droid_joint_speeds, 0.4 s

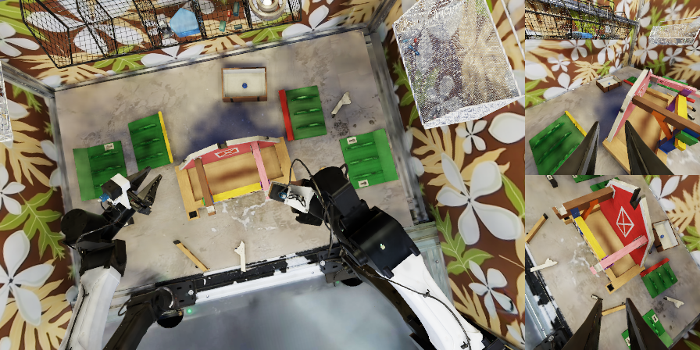R joints 25 67 72 -62 -12 -33, 244 -145 252, 38 41 -83, 86 -49 15, 29. L joints 4 77 33 28 50 9, 360 194 208, 66 -74 -17, -74 -67 7, 34. Camera 248 -70 867, 8 -2 -100, -21 -98 0

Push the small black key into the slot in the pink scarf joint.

[-0.24, 0.15, -0.08, -0.25, -0.28, -0.95, 0.69, 0.00, 0.00, 0.00, 0.00, 0.00, 0.00, 0.63]
